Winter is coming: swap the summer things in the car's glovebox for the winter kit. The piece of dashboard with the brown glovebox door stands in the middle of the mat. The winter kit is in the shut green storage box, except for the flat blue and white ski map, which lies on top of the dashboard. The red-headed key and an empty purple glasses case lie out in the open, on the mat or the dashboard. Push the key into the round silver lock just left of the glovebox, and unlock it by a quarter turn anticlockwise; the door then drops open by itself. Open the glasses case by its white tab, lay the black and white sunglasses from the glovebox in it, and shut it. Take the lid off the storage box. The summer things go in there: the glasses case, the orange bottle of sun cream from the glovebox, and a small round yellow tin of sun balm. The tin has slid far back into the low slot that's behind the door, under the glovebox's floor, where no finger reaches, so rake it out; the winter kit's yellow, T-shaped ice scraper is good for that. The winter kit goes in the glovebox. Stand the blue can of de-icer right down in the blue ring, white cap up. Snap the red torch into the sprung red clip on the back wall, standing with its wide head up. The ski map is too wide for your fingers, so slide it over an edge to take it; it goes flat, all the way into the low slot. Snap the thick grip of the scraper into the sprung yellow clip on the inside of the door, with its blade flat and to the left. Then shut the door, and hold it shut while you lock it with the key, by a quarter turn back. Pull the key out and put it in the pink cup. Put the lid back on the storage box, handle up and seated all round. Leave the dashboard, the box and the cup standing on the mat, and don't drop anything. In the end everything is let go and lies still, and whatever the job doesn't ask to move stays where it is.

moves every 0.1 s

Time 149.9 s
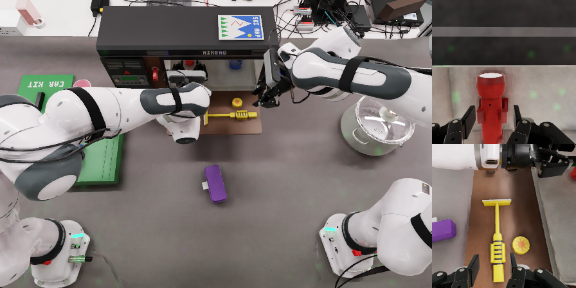C566 R540696377445584501500499600044e629593282 L483697426501505600600499499053e415616299

R483438502501500503500 L499496459497500501500
R486446501501500503500 L499494466
R486444503501500503500 L500494463498500501500
R486443505501500503500 L500494460496500501500
R485438507 L501495455495500501500
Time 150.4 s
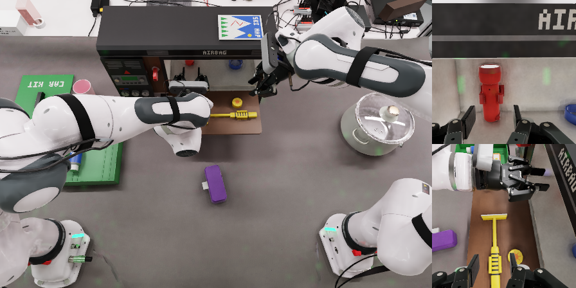C566 R534681380445583502501499600044e631593281 L485698412501512599600500499053e412611293

R488447505 L500494464497500500500
R488447509502499501500 L507496472494501501500
R487447513 L514499479491502502500
R484443517 L522503482488504503500
R486453516 L519501488490503502500
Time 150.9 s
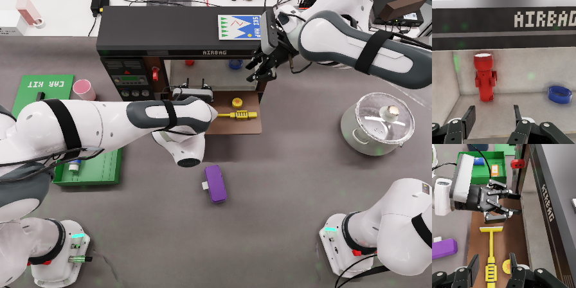C566 R530666384444583502500498600044e630593282 L489699400504523597600502496053e409607289

R486458522 L523501493490504502500
R486460529 L527503495488504502500
R485457535501500498500 L532505496486505502500
R487463529 L526503500490504502500
R485465534 L526504502490504502500
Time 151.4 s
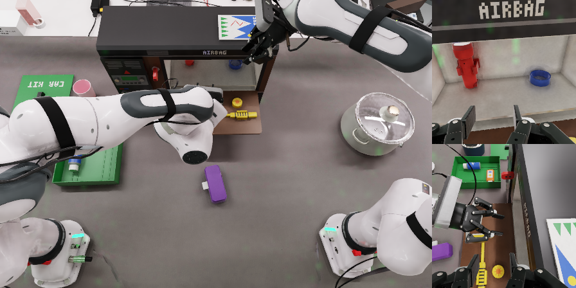C566 R527656392446584502500497600044e622594286 L498700396508538592599503490053e408606289

R485468538500500501500 L527508501488504502500
R485466544499499503500 L532510500486504502500
R487470536500499504500 L527509504490503501500
R486474540500498505500 L528510505490504501500e507513520
R486477542500497506500 L529515504488504502500e509515522
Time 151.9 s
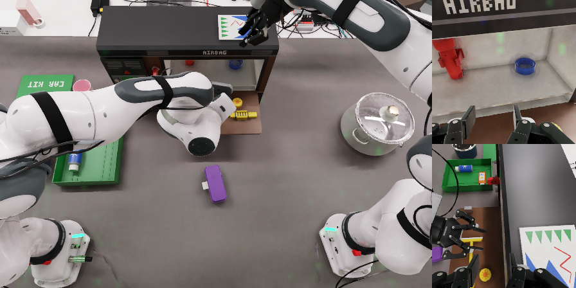C566 R524652404446584502502499600044e611598295 L506700392511552585599504485053e408607291

R486477547500496506500 L533517503486505503500
R489479539501497505500e481522537 L527514507490504502500
R488484541501497506500e484526541 L527513508489504501500
R485486542500496508500 L528514506488504501500
R485487545500496510500 L531514504486504502500
